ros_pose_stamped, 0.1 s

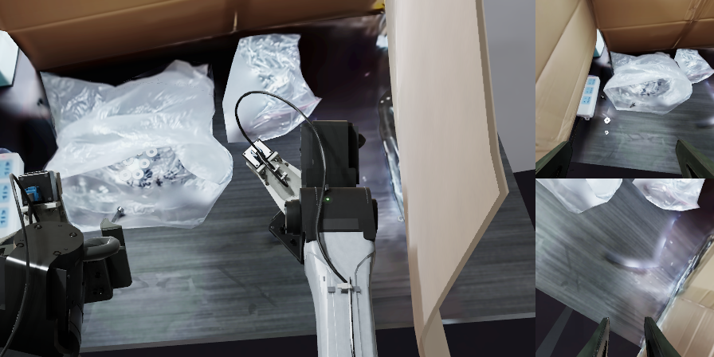R 308 -190 185, 43 0 -90, 51 -82 25, 33. L 278 93 305, 83 1 -56, 0 -100 -3, 92. Camera -93 -66 1059, 47 -8 -88, -18 -98 0
right_pose: {position: {x: 0.3076, y: -0.1902, z: 0.1848}, orientation: {x: 0.930, y: 0.291, z: 0.212, w: 0.068}}
right_gripper: {position: 0.0334}
left_pose: {position: {x: 0.2782, y: 0.0935, z: 0.3052}, orientation: {x: -0.883, y: 0.009, z: -0.470, w: 0.012}}
left_gripper: {position: 0.0922}

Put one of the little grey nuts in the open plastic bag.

right_pose: {position: {x: 0.3325, y: -0.2229, z: 0.1546}, orientation: {x: 0.870, y: 0.465, z: 0.120, w: 0.107}}
right_gripper: {position: 0.0336}
